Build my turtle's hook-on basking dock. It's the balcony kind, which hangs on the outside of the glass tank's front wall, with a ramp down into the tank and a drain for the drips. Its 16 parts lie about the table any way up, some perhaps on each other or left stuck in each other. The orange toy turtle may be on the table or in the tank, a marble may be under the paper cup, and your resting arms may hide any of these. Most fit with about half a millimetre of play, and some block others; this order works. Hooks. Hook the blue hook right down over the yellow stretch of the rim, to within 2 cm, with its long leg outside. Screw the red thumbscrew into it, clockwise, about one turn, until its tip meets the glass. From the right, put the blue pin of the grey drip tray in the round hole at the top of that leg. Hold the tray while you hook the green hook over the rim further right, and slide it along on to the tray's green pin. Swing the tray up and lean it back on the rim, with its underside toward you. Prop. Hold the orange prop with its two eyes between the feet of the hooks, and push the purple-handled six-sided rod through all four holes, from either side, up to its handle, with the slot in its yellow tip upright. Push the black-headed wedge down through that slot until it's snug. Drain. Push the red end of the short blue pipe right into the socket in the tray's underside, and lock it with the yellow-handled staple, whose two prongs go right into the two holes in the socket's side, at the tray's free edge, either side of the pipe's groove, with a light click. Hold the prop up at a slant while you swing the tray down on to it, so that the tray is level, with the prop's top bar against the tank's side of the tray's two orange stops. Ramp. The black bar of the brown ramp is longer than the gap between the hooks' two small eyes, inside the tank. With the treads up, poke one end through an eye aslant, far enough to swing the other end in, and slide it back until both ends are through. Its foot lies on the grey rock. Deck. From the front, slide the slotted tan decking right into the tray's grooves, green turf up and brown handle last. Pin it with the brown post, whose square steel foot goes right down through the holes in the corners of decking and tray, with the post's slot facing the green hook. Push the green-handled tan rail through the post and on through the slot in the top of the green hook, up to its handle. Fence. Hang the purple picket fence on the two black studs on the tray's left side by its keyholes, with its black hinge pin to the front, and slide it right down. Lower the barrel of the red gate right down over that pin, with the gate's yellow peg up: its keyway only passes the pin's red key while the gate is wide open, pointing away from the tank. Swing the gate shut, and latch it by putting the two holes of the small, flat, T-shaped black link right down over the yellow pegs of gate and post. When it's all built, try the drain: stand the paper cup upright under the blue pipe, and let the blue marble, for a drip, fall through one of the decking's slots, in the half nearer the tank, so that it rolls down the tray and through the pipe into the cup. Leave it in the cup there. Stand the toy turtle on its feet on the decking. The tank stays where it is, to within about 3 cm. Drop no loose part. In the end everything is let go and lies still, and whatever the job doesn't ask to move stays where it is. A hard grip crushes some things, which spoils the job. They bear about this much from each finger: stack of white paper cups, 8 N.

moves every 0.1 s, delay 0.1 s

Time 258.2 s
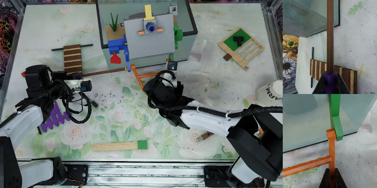C571 R519699331506559581599505489010 L438695333541561568510571430020

L509499501
L502502501499497501490
L503502501499497501490
L499502501499497501490
